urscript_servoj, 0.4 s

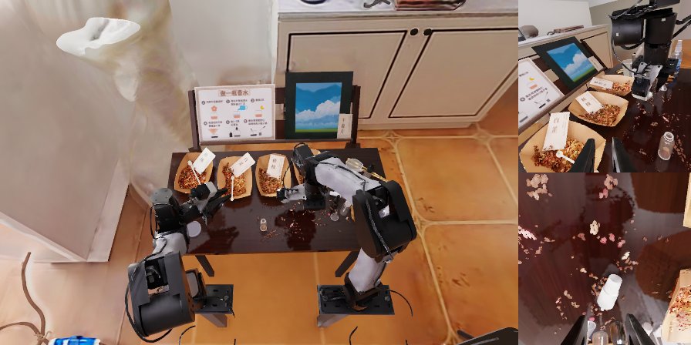R joints 23 99 66 -56 8 -65, 285 -129 45, 6 -12 -99, 100 -4 6, 36. L joints 17 67 14 35 73 26, 263 146 152, 55 -83 -11, -84 -53 -14, 18. Camera -154 30 940, 53 2 -85, 1 -100 -2
servoj([0.4022, 1.7294, 1.1483, -0.9714, 0.1453, -1.1264]) # right
rq_move(155) # right
servoj([0.2901, 1.1613, 0.2361, 0.6144, 1.2688, 0.4470]) # left
rq_move(206) # left

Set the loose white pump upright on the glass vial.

servoj([0.3985, 1.7379, 1.1546, -0.9678, 0.1375, -1.1298]) # right
rq_move(151) # right
servoj([0.2904, 1.1613, 0.2343, 0.6141, 1.2688, 0.4457]) # left
rq_move(203) # left
